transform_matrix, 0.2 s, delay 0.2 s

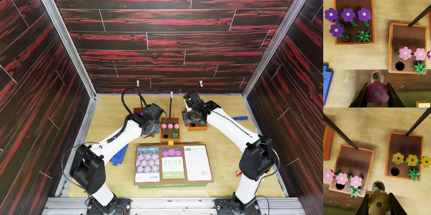R 404 -92 185, 49 11 -87, 22 -98 0, 31. L 345 113 165, 47 -4 -88, 3 -100 6, 30. Camera -116 53 914, 63 0 -78, 0 -100 0
right matrix: 0.846 0.221 0.485 0.404 0.190 -0.975 0.114 -0.092 0.498 -0.004 -0.867 0.185; gripper: 0.031
left matrix: 0.881 0.035 0.472 0.345 0.059 -0.998 -0.037 0.113 0.470 0.060 -0.881 0.165; gripper: 0.030

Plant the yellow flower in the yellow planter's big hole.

right matrix: 0.842 0.178 0.510 0.437 0.147 -0.984 0.102 -0.121 0.520 -0.011 -0.854 0.170; gripper: 0.016
left matrix: 0.882 0.008 0.471 0.355 0.012 -1.000 -0.004 0.064 0.471 0.009 -0.882 0.158; gripper: 0.016
